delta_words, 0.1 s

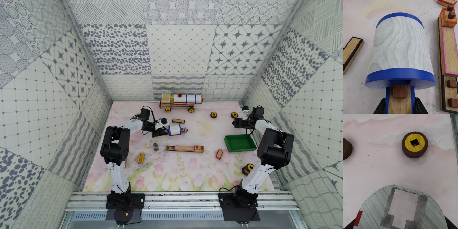R 489 820 583, -7 80 59, 100 9 -1, 76. L -42 813 507, 80 59 10, 13 -1 -99, 31. Camera 894, 0 78 63, 100 0 0

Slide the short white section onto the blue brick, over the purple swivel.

R left 37 up 32 near 14 tipnear 9 cw 7 tipleft 10 close 41 L right 0 tipaway 0 close 31
